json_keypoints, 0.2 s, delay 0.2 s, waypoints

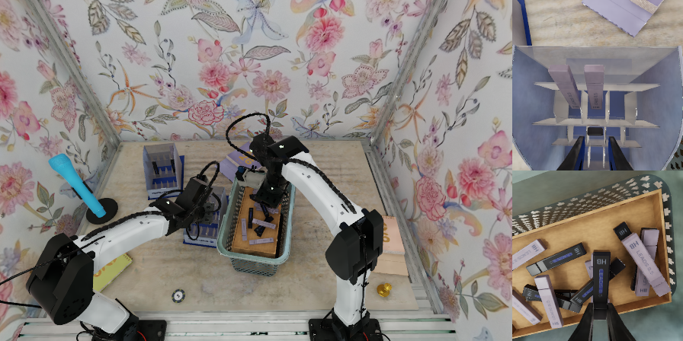R 311 -94 198, 7 13 -99, 89 -45 1, 12. L 343 119 107, 59 -7 -81, -14 -99 -1, 22. Camera -123 -61 884, 63 0 -78, 0 -100 -1
{"right": {"points": [302.2, -109.7, 316.3, 296.7, -87.1, 197.4, 325.5, -101.6, 197.7]}, "left": {"points": [273.2, 127.2, 203.9, 340.5, 97.9, 106.7, 346.4, 139.4, 107.2]}}

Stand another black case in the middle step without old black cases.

{"right": {"points": [307.8, -111.5, 350.9, 308.9, -69.1, 237.9, 333.5, -79.6, 237.3]}, "left": {"points": [262.9, 126.9, 263.7, 330.7, 98.6, 166.7, 336.2, 138.8, 167.3]}}
